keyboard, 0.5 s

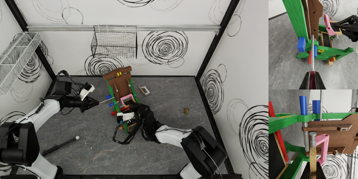R -12 722 492, -46 26 85, -12 -97 23, 8. L -206 715 494, 82 49 30, 47 -27 -84, 12. Camera 897, 1 77 64, 100 -1 0

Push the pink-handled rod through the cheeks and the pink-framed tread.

R> a1 f2 w6 x8 L> d4 f1 w1 x12
